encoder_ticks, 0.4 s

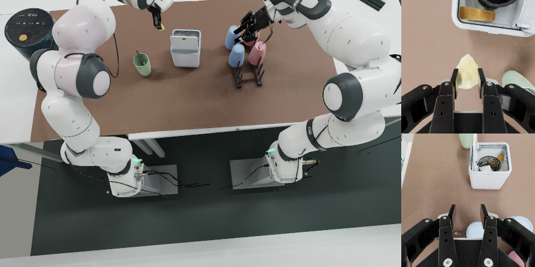R joints 14 -12 -7 -131 50 117 -100, 472 -182 242, 0 70 -71, 100 -6 -7, 43. L joints -9 14 -21 -97 10 114 62, 603 166 200, 8 3 -100, -100 1 -8, 28. Camera -221 28 1098, 29 -2 -96, -8 -100 -1
2211,1913,1968,554,2614,3379,905,43,1951,2213,1809,948,2158,3345,2751,28

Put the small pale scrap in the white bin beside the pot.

2211,1913,1968,554,2614,3379,905,44,1765,2381,1826,1201,2394,3078,2604,0
